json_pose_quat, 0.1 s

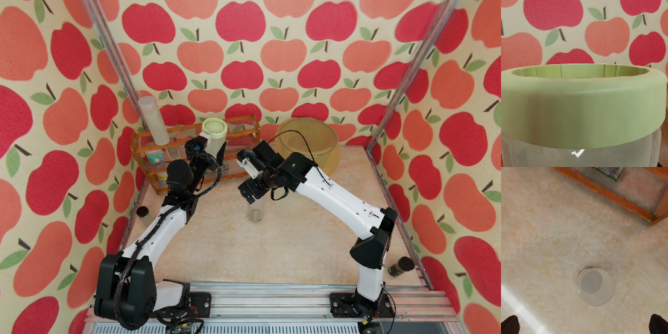R 310 60 271, 43 35 -83, 69 -72 6, 95. L 416 197 376, 90 -37 21, -32 -91 -24, 79. Camera -134 72 883, 65 0 -76, 0 -100 0
{"right": {"position": [0.310, 0.060, 0.271], "rotation": [0.081, -0.885, -0.365, -0.278], "gripper": 0.095}, "left": {"position": [0.416, 0.197, 0.376], "rotation": [0.055, 0.596, -0.199, 0.776], "gripper": 0.079}}

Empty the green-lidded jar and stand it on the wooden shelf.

{"right": {"position": [0.314, 0.049, 0.234], "rotation": [0.062, -0.903, -0.384, -0.185], "gripper": 0.096}, "left": {"position": [0.441, 0.227, 0.395], "rotation": [0.010, 0.606, -0.106, 0.788], "gripper": 0.062}}
